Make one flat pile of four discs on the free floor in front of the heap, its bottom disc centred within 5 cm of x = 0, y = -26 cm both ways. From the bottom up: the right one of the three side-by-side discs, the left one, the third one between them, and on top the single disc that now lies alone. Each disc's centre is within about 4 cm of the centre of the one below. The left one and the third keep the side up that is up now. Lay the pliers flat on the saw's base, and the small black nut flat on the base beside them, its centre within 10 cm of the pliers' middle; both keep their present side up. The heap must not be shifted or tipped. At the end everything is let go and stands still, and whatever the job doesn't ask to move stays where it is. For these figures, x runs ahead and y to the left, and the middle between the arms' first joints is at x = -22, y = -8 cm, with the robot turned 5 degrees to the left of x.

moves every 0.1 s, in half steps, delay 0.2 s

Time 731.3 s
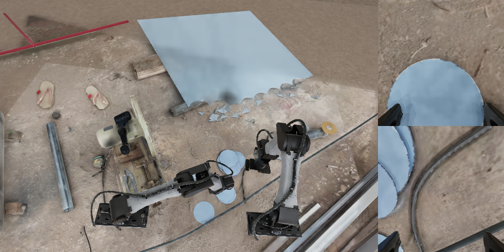C558 R601791355499600498599501486092 L527803348476582552596512525092

L480518493479462508500
L474518493482462505500
L467520489482464505500
L460520489482466505500
L461520490483466504500
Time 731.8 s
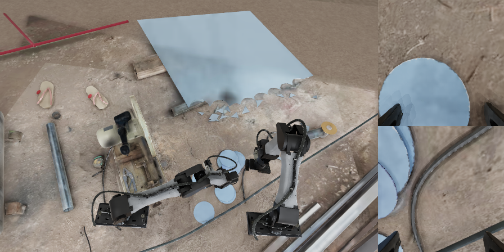C558 R601791355499600498599501486092 L530803349469586541591514539092

L458528482485476505500
L456534472486486507500
L448534465486492509500
L442534463485494511500
L439534463485496514500
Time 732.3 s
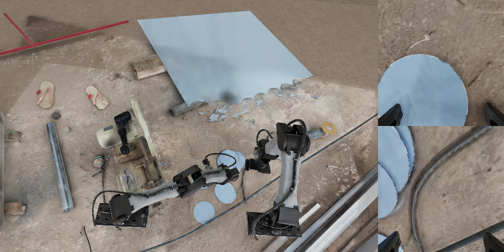C558 R601791355499600498599501486092 L530803350467588534586512550092

L442534463484496512500
L441532461483498514500
L436530460483498517500
L435530459483498517500
L439530460481498515500
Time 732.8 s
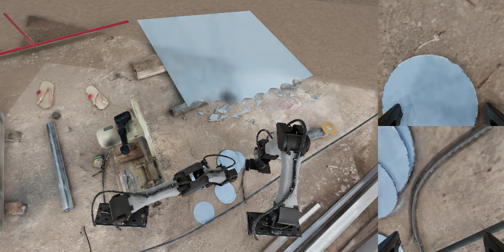C558 R601791355499600498599501486092 L528803349467588535585512551092

L444530461481498515500
L448530465481498515500
L449530464481498515500
L449530464481498515500
L448530465481498515500
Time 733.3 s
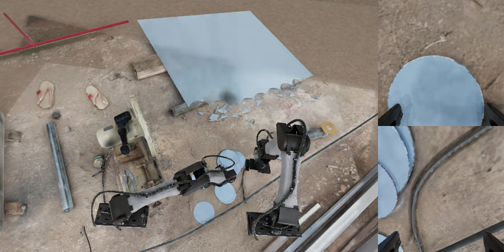C558 R601791355499600498599501486092 L526803348466587535585512552092

L448530465481498515500
L448530465481498515500
L449530464481498515500
L463530473484502512500
L475530480484506512500
L483530486485508511500
L482530484485508508500
L475532480486504507500
L470534476488502505500
L464536474485502505500
L461536471486502507500
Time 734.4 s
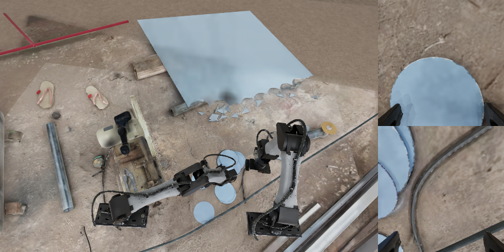C558 R601791355499600498599501486092 L526802348464587534586516549092

L455534469485502508500
L451532465484502510500
L448532465484502510500
L448530465481502513500
L451530465483500514500
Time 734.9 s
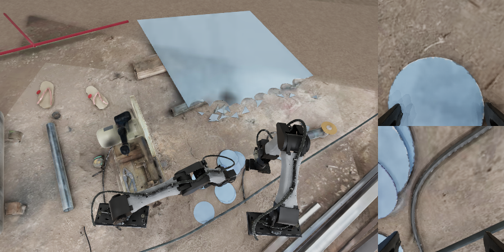C558 R601791355499600498599501486092 L526803348467587536586513549092

L451530465481500515500
L451530465481500515500
L451530465481500515500
L451530465481500515500
L451530465481500515500
L451530465481500515500
L466530473483496514500
L476530479482492511500
L483530483485488508500
L485532484486488504500
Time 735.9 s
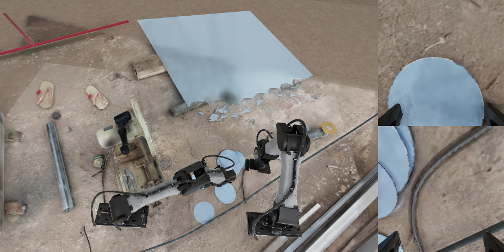C558 R601791355499600498599501486092 L526803348466587535586514549092

L476534479487490502500
L469536475487494502500
L464536474487494502500
L460536473486496504500
L455536469486496507500
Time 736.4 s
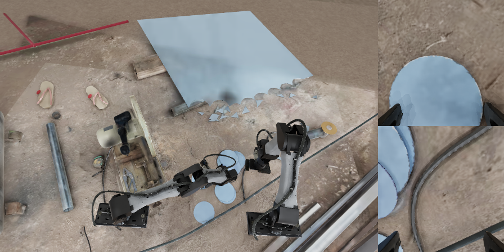C558 R601791355499600498599501486092 L527802348463587533584516552092

L450534467485496508500
L448532465484496510500
L450532467482496511500
L451532468484496512500
L451532468483496514500
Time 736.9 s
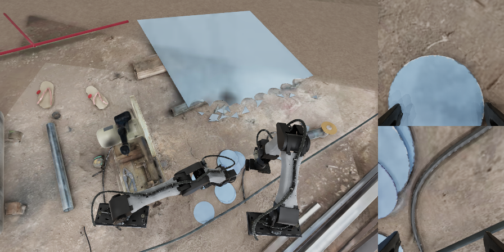C558 R601791355499600498599501486093 L526803348465587534584513552092

L451532468483496514500
L451532468483496514500
L451532468483496514500
L451532468483496514500
L451532468484496512500
L463530476485500511500
L473530482485504511500
L482530487486506509500
L481532486486506507500
L475534480488504505500
L469534478488502505500
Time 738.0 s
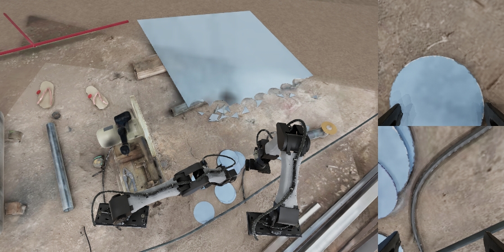C558 R601791355499600498599501486093 L526802348464587533584516551092

L464536474488502505500
L460536473486502507500
L457534470485502508500
L451532468484502510500
L450532467482502511500
